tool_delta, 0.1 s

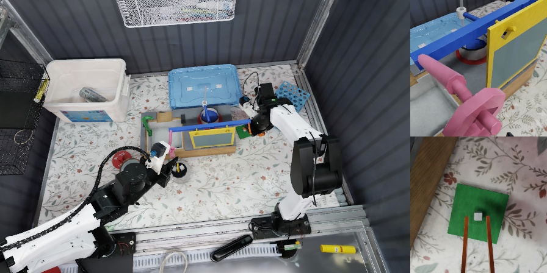R 167 844 473, -15 96 25, 86 0 51, 30. L -128 728 308, 52 37 77, 82 4 -57, 36. Camera 923, -2 89 46, 100 2 0

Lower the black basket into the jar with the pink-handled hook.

R500500500500500500501 L504501500499501501496
